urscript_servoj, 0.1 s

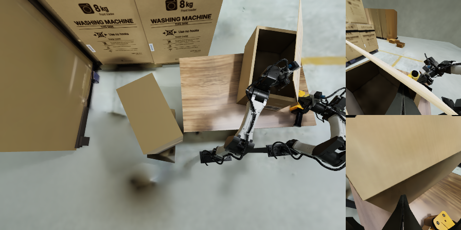R joints -40 77 49 -37 -68 -63, 301 -277 188, 71 61 -34, 65 -76 -2, 0. L joints -29 98 101 -14 46 3, 368 -112 416, 25 -96 -13, -96 -27 8, 0. Camera 47 456 1193, 22 3 -97, -10 -99 -5
servoj([-0.6937, 1.3407, 0.8519, -0.6502, -1.1878, -1.0919]) # right
rq_move(255) # right
servoj([-0.4997, 1.7152, 1.7709, -0.2461, 0.8010, 0.0540]) # left
rq_move(255) # left

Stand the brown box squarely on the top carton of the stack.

servoj([-0.6940, 1.3413, 0.8527, -0.6503, -1.1878, -1.0920]) # right
servoj([-0.5276, 1.7362, 1.8130, -0.1597, 0.7378, 0.0398]) # left
